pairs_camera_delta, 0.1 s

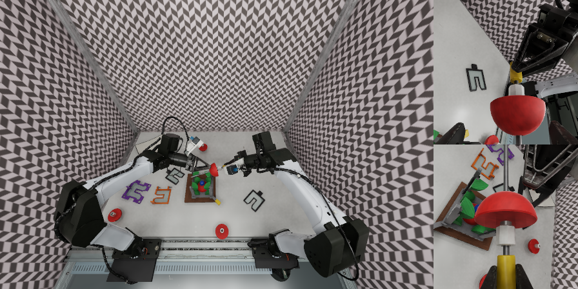R 48 95 627, -80 24 55, -27 -96 3, 16. L -44 95 629, 96 24 15, 18 -8 -98, 75. Camera 799, -1 -63 -77

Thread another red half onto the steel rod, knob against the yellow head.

R: position x=+0 y=+0 z=+0 rotation rx=+0.0 ry=-0.1 rz=+0.0 grip=-16 | L: position x=-3 y=-1 z=-12 rotation rx=+0.6 ry=+1.5 rz=+0.1 grip=+1
